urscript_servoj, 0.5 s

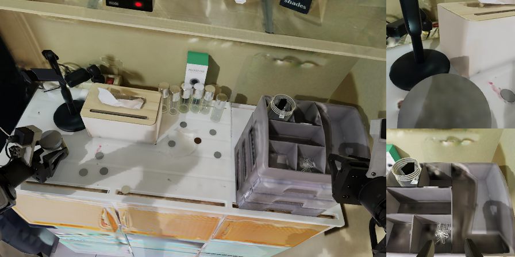R joints -46 55 77 -63 -38 -29, 242 -309 294, 85 3 -53, 3 -100 -1, 34. L joints 43 95 27 31 64 32, 326 322 37, 86 -42 -28, -43 -90 3, 49. Camera -8 -2 698, 56 -5 -82, 8 -99 12
servoj([-0.7962, 0.9673, 1.3385, -1.1046, -0.6698, -0.5083]) # right
rq_move(161) # right
servoj([0.7449, 1.6583, 0.4767, 0.5441, 1.1132, 0.5671]) # left
rq_move(119) # left

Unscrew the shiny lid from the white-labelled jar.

servoj([-0.0602, 0.7609, 1.1128, -0.7929, -0.1807, -0.0861]) # right
rq_move(159) # right
servoj([0.4894, 1.3366, 0.4044, 0.1877, 1.2070, 0.6893]) # left
rq_move(236) # left
